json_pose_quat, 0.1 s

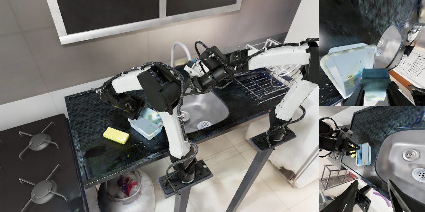R 256 83 190, 38 57 -73, 30 -82 -49, 64. L 324 267 93, 16 -63 -76, 38 -67 63, 40. Camera -346 503 794, 66 -31 -69, -42 -91 0
{"right": {"position": [0.256, 0.083, 0.190], "rotation": [0.285, -0.925, -0.090, -0.234], "gripper": 0.064}, "left": {"position": [0.324, 0.267, 0.093], "rotation": [0.343, 0.915, 0.212, 0.006], "gripper": 0.040}}

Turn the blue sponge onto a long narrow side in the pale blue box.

{"right": {"position": [0.261, 0.131, 0.183], "rotation": [0.333, -0.905, -0.089, -0.249], "gripper": 0.055}, "left": {"position": [0.324, 0.256, 0.116], "rotation": [0.426, 0.883, 0.192, 0.043], "gripper": 0.035}}
